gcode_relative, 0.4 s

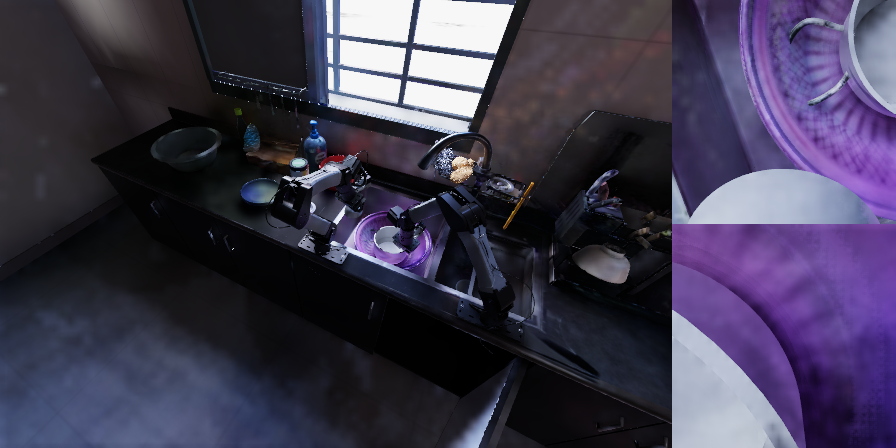R 245 31 91, 19 -7 -98, -35 -94 -1, 46. L 204 272 292, 39 -15 -91, -35 -94 0, 66. Camera -573 -56 1068, 61 33 -73, 47 -88 -1

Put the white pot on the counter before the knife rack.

T1 G91 G1 X0.7 Y1.3 Z-0.3 A-0.1 B0.0 C0.0 S44.5
T2 G91 G1 X0.0 Y0.0 Z0.0 A0.0 B0.0 C0.0 S60.0
